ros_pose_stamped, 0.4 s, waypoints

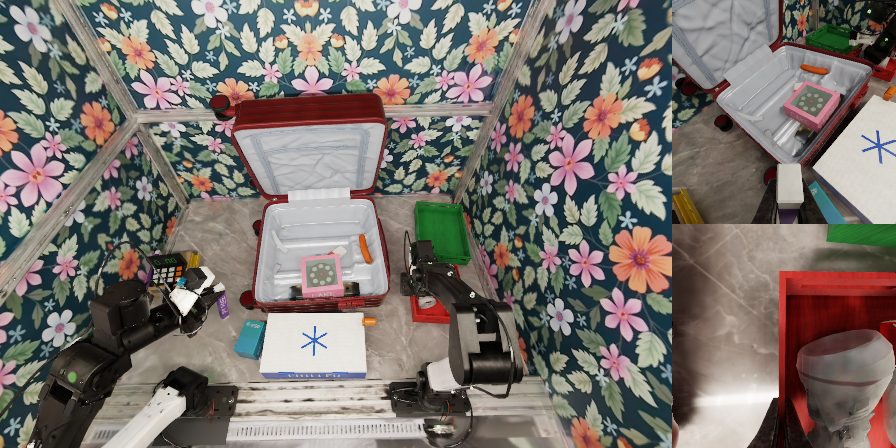R 298 -308 45, 33 -3 -94, -8 -100 0, 4. L 164 197 310, 70 -54 -46, -68 -70 -22, 14. Camera -135 -72 897, 64 0 -77, -2 -100 -2
right_pose: {position: {x: 0.2975, y: -0.3084, z: 0.0447}, orientation: {x: 0.985, y: -0.040, z: 0.170, w: 0.006}}
right_gripper: {position: 0.0035}
left_pose: {position: {x: 0.1639, y: 0.1967, z: 0.3097}, orientation: {x: 0.768, y: -0.373, z: 0.510, w: 0.105}}
left_gripper: {position: 0.0137}

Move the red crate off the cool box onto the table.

right_pose: {position: {x: 0.2956, y: -0.3113, z: 0.0327}, orientation: {x: 0.985, y: -0.048, z: 0.166, w: 0.008}}
right_gripper: {position: 0.0000}
left_gripper: {position: 0.0000}
